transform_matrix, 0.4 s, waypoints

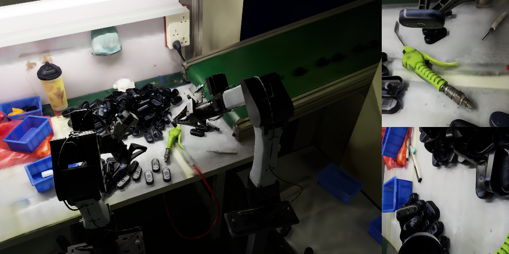R 365 -53 121, 31 84 -46, 17 -52 -84, 2. L 280 94 138, 36 -84 -41, -93 -35 -10, 83. Camera -576 127 935, 73 -18 -66, -24 -97 0
right matrix: 0.937 0.167 0.306 0.365 -0.180 -0.520 0.835 -0.053 0.299 -0.838 -0.457 0.121; gripper: 0.002
left matrix: 0.061 -0.931 0.360 0.280 -0.421 -0.351 -0.836 0.094 0.905 -0.101 -0.413 0.138; gripper: 0.083

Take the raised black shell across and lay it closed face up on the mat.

right matrix: 0.962 0.086 0.261 0.319 -0.238 -0.217 0.947 -0.035 0.138 -0.972 -0.188 0.153; gripper: 0.000
left matrix: 0.012 -0.953 0.302 0.283 -0.109 -0.301 -0.947 0.093 0.994 -0.021 -0.107 0.170; gripper: 0.084
